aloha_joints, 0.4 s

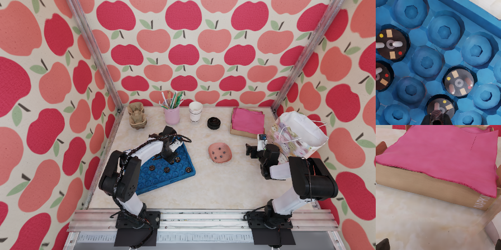R joints -4 93 19 48 -3 -5, 381 -326 59, 90 -2 -43, 0 -100 6, 93. L joints -22 94 58 -41 5 17, 300 171 48, 18 -16 -97, -65 -76 0, 11. Camera -128 80 875, 63 0 -78, 0 -100 0
[-0.381, 1.647, 1.015, -0.709, 0.087, 0.304, 0.11, -0.072, 1.623, 0.339, 0.844, -0.047, -0.081, 1.00]

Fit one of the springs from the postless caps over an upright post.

[-0.382, 1.658, 1.012, -0.702, 0.084, 0.299, 0.08, -0.072, 1.623, 0.339, 0.844, -0.047, -0.081, 1.00]
